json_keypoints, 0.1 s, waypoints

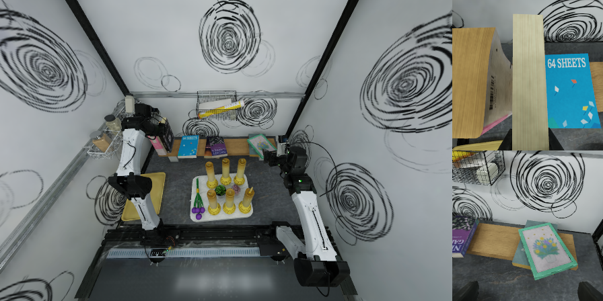R 335 -279 347, 93 17 -33, 18 -98 0, 90. L 489 330 326, 63 3 -77, 3 -100 -1, 24. Camera -110 -40 885, 63 -1 -78, -1 -100 0
{"right": {"points": [223.9, -298.8, 386.6, 325.7, -224.8, 347.0, 345.0, -332.9, 346.8]}, "left": {"points": [412.5, 327.3, 419.0, 489.2, 308.2, 325.9, 488.0, 352.6, 326.4]}}

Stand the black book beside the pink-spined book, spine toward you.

{"right": {"points": [224.6, -298.7, 386.6, 326.5, -225.0, 346.6, 345.6, -333.3, 346.8]}, "left": {"points": [417.4, 329.6, 402.2, 487.9, 316.6, 304.9, 487.5, 345.9, 305.1]}}
